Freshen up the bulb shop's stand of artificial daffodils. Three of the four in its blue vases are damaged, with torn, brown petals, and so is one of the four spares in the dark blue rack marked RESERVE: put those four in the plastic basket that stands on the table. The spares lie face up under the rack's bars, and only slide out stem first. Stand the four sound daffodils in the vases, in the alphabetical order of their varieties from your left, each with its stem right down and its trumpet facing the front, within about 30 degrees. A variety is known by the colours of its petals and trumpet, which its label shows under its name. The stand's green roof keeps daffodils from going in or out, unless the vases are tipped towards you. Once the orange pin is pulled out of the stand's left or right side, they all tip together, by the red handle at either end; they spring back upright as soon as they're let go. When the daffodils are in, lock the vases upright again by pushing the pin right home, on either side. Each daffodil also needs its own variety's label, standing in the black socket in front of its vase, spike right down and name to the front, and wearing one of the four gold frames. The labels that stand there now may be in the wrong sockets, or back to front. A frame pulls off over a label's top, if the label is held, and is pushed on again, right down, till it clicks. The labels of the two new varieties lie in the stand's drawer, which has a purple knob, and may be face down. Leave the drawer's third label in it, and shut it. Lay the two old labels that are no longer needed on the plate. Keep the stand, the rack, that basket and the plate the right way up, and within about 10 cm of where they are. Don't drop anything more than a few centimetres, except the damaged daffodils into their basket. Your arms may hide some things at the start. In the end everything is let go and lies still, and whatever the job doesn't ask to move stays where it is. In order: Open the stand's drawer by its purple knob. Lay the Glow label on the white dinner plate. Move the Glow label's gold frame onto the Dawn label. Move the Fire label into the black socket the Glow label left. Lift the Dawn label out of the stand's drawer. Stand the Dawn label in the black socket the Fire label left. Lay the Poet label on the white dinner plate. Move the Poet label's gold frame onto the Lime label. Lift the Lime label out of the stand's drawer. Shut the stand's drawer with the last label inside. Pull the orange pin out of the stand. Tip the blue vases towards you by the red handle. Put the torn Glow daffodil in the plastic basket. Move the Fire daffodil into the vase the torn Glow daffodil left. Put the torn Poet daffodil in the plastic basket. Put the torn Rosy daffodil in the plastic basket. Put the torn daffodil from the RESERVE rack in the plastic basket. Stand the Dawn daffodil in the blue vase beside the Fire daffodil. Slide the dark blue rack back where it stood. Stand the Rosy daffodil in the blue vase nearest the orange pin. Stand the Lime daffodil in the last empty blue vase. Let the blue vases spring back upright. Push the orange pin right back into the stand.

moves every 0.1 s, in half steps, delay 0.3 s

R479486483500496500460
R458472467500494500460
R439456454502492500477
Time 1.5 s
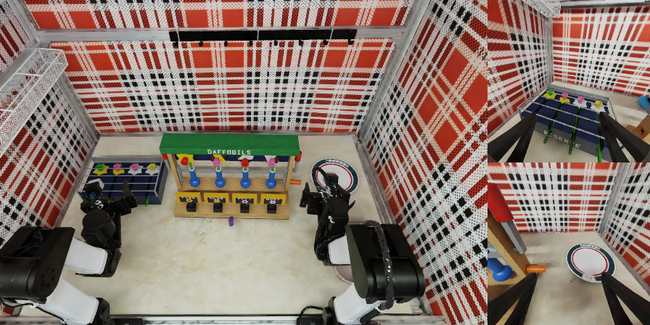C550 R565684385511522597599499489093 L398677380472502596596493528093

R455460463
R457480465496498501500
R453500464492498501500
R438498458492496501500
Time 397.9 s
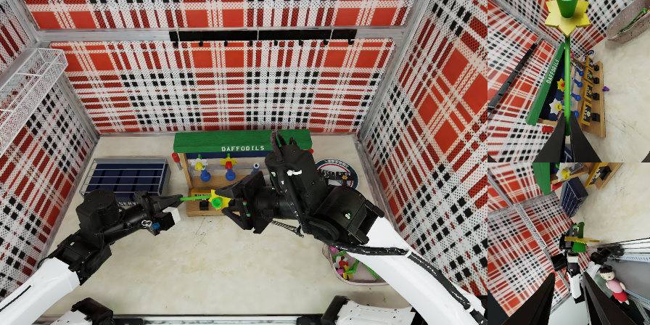C550 R490623332420550533528580447040 L462650353578521559522579443007

L500478510506496497494
L501492504
hold
hold
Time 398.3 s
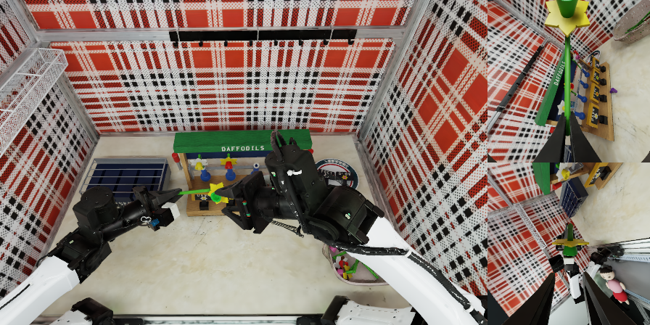C550 R490623332420550533528580447040 L462645355577516562525582448007

L502504498
L502504498
L500504498
hold
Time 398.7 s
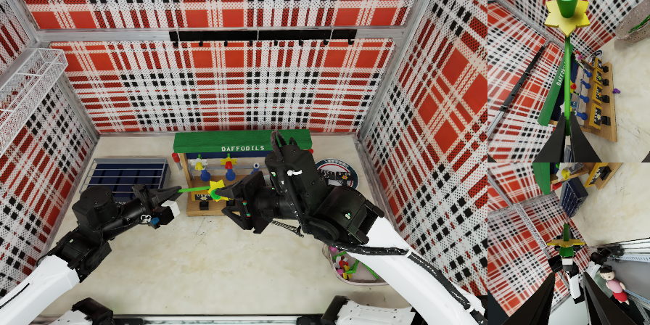C550 R490622332420550533528580447040 L462644355577515562525582448007

hold
hold
hold
hold
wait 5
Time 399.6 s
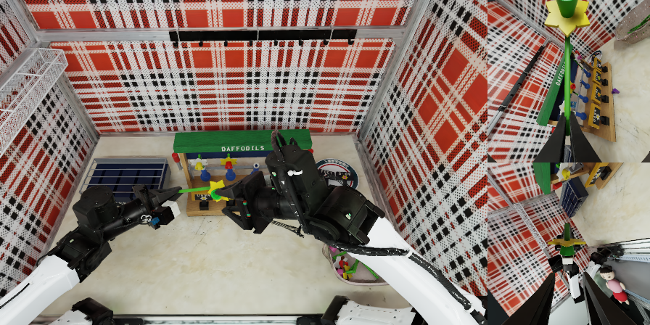C550 R490622332420550533528580447040 L462644355577516562525581448007

hold
R499510516
R497516531498502500500
R497520539
R496516533
R486516525
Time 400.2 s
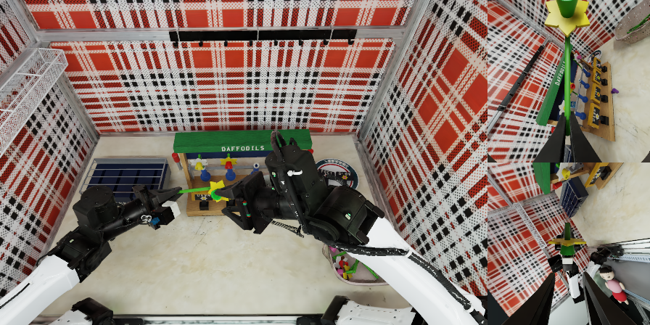C550 R491623332420550532528580447040 L462645355577516562525581447007

R481514520
R479514520498500502500
R483512519
R485510517
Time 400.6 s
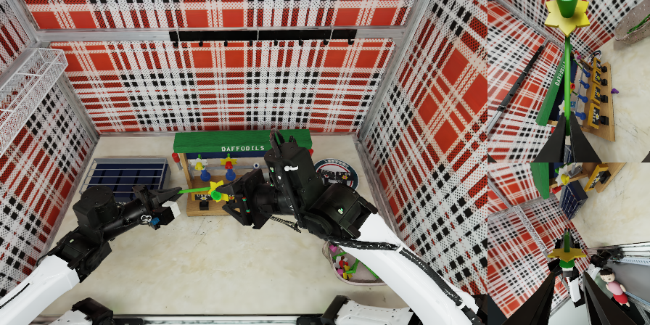C550 R490625336420550533528580446040 L462645355577516562525581447007

R485508517
R482512515
R480514516
R484512513
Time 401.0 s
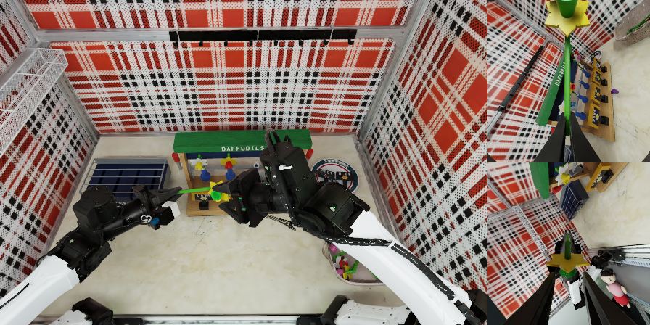C550 R488626337419549533527580447040 L462645355577516562525581447007

R488508510
R493506509
R493506507
R495508507
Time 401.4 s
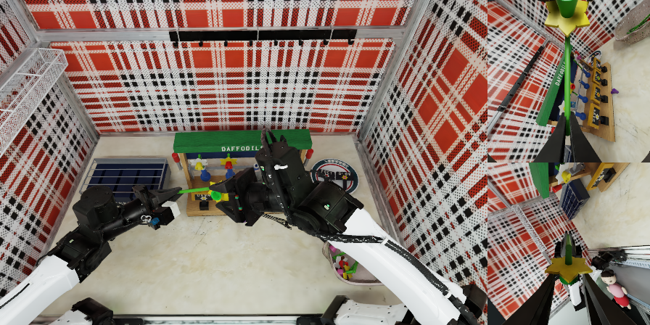C550 R486627338419549532528580447040 L462645355577516562525581447007

R495508507
R497506505
hold
hold
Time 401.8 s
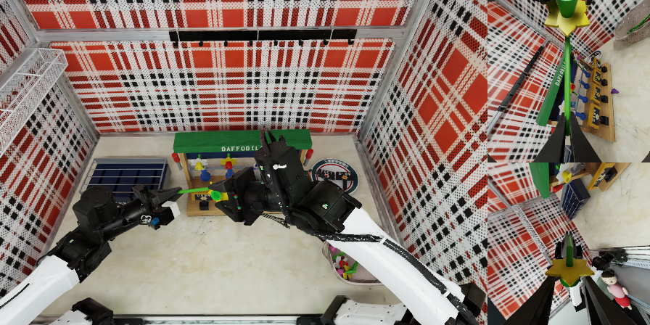C550 R486628339419549532527580446040 L462645355577516562525581447007

hold
hold
R502500500500500500460
R502500500500500500460
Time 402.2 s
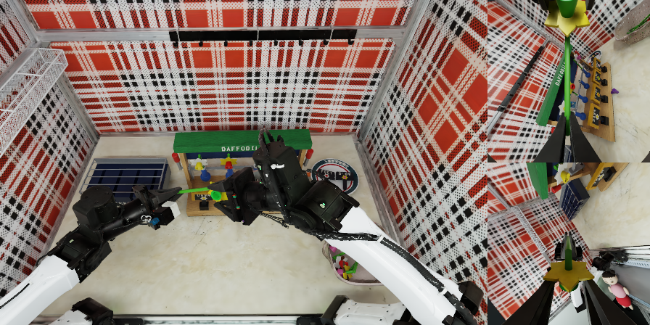C550 R485628339419549532527579446040 L462645355577516562525581447007

R502500500500500500477
R500500500500500500477
R502500500500500500477
L500500500502500500524
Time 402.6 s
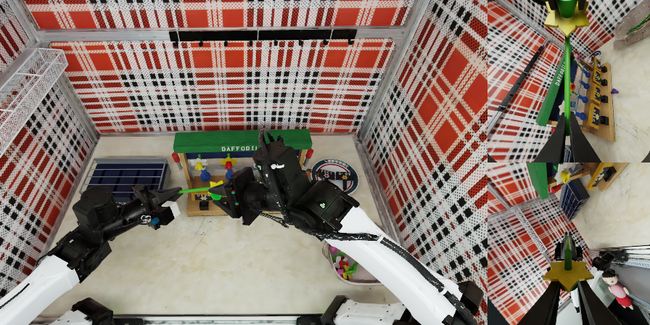C550 R485628339419549532527579445024 L462645355577516562525581447007

L500500500502500500524
L500500502502500500518
hold
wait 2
L473510499
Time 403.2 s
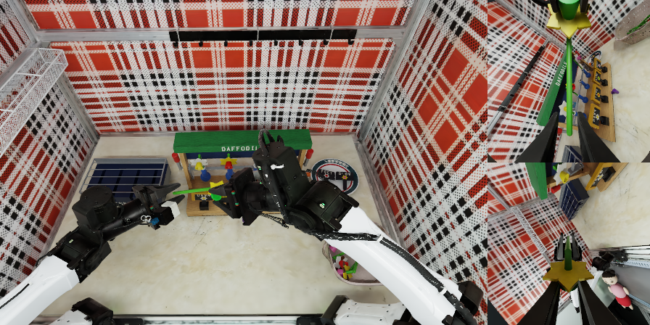C550 R485629339419550532527579445024 L462644355577516562525582448029

L446518495498498500500
L440522519484500503505
L456526538468506504505
R527526526519502480490 L475532575450510503500
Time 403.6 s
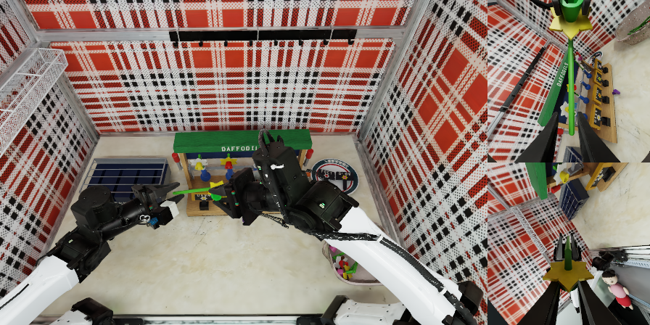C550 R485629339419550532527579445024 L458643356576514563527582450029

R554552552538506463490 L485534598439510500500
R575574568551508444490 L485546602434510495500
R582582573560506435490 L480552595432510492500
R579572569561502429490 L470554586435508487500
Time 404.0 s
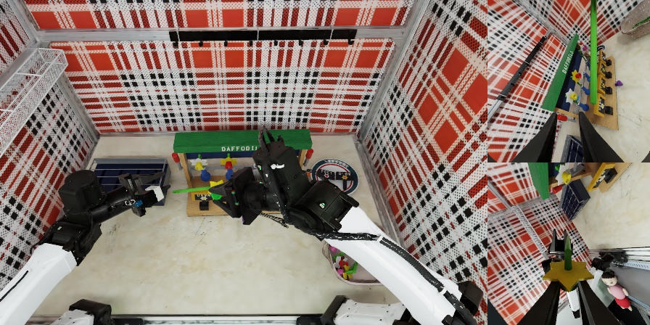C550 R487631342422551536530581450024 L451645369576525561527572437033

R577566568562500424490 L466562583434506483500
R568556565560496423490 L460574574436506481500
R564550564559494421490 L457578570435504477500
R557544561555494417490 L472556537450504482500
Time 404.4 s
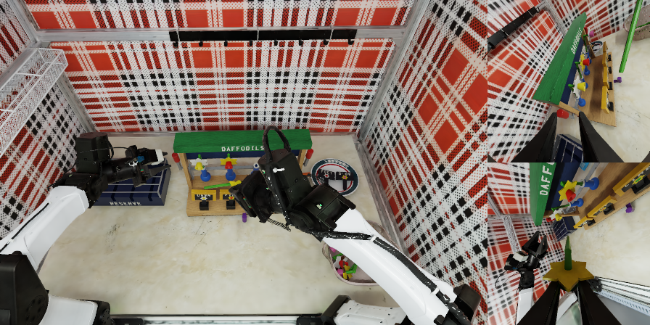C550 R499645351441563551556577469024 L446652388578537551529550419033

R551544560552494416490 L490534504467504487500
R544542555546496413490 L504512479480506491500
R535542549541494410490 L507500481486504492500
R530536544537494408490 L505500485489504494500
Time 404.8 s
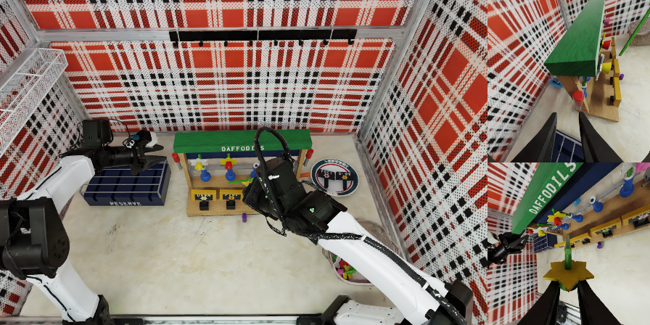C550 R508653359464566565582556489024 L439662400580543543533529410033

R532532541535496407490 L506500487489504496500
R528518530525500433490 L504500489491502495500
R522504521517502458490 L503502493495502497500
R517492513512504478490 L501506496
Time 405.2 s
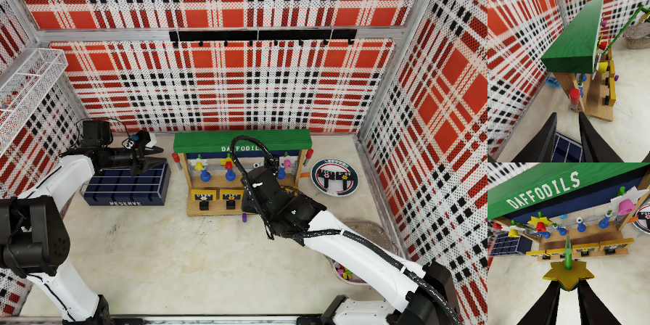C550 R511662364490565576599513501024 L440662398582542540532524408033

R510492508508502488490 L500506498
R505496505507502491490 L500506498
R503498506505502493490 L500506500
R501500504503502495490 L500506500
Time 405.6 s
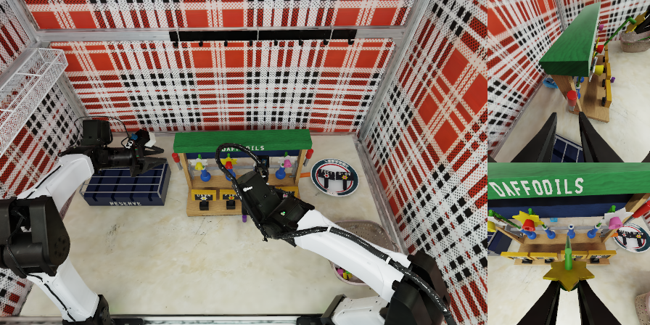C550 R513662366498562578600502502024 L440661397582542539531523408033

L500506500
R498504500 L500506500
L500506500
L500506500
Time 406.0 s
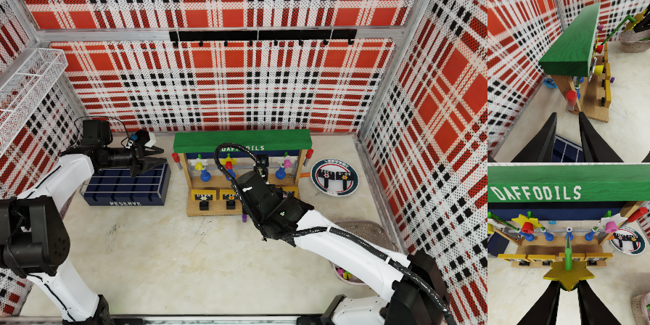C550 R514661366500560580600499501024 L440661397582542538531523408033

L498504500
hold
hold
hold
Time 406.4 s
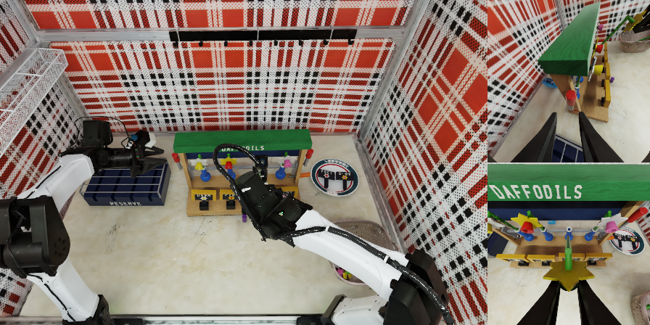C550 R514661366500560580600499501024 L440662397582542538531522408033

L517508505498504500500
L528514507496506501500
L534518510496508501500
L536512510498508500500
L529498513502506502500
L523490514504504501500
L519490517504504501500
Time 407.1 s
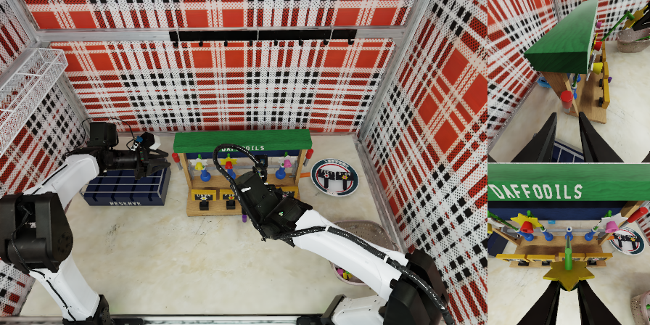C550 R514662366500560580600499501024 L444667397584543533528518406034

L519494515
L521496515504504501500
L521496515502504502500
L515492514
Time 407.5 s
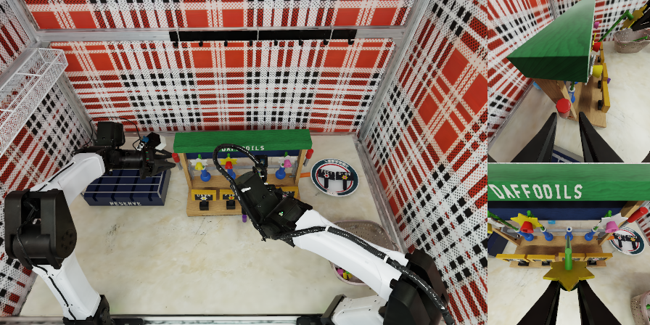C550 R514662366500560580600499501024 L447667398585543531526517405034

L510492512
L505492507
L505490507
L505490507
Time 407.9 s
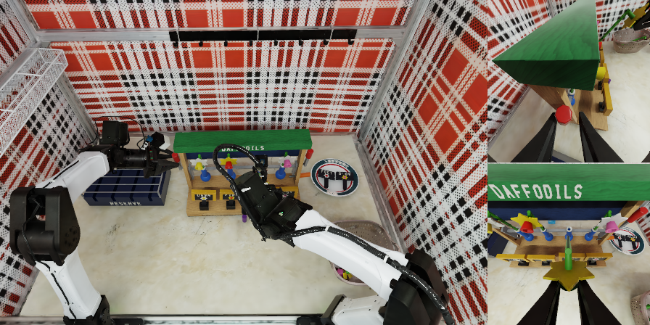C550 R514662366500560580600499501024 L449668399585543530525517405034

L505490507
L505492507
L503498504
hold
L498506500
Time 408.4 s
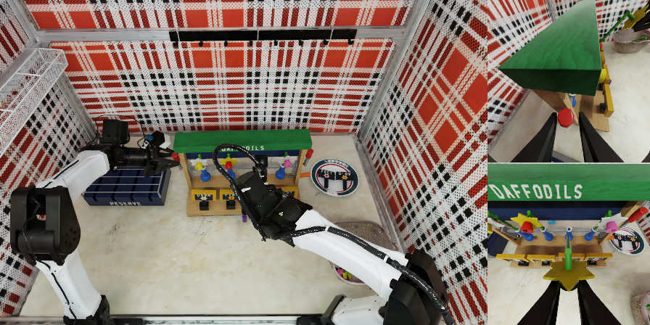C550 R514662366500560580600499501024 L450666399585543530524519405034

L498504500
hold
hold
hold
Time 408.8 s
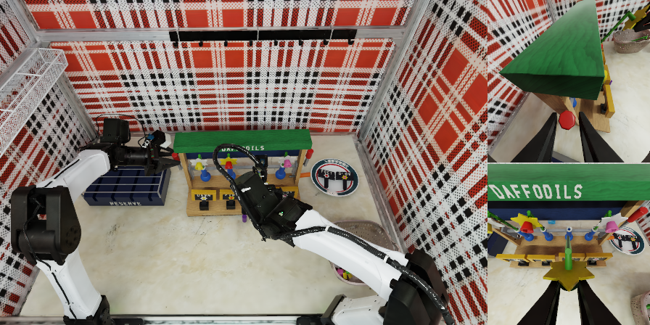C550 R514662366500560580600499501024 L450667400585543530524519405034

hold
L500500500502500500467
L500500500502500500467
L500500498500500498482
L500500498500500498482
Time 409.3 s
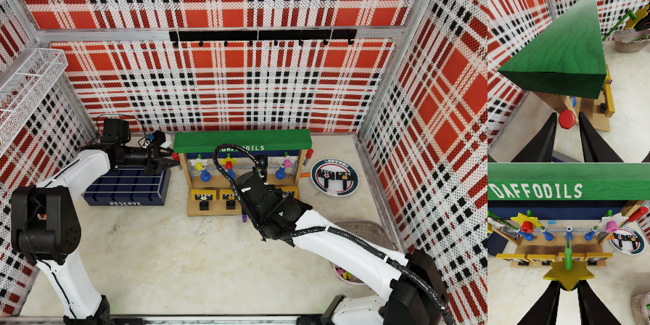C550 R514662366500560580600499501024 L450667400585543530524519405020

L500500498500500498482
L500502490512500498490
L501504482526500499490
L500508476536500500490
L499508474541500501490
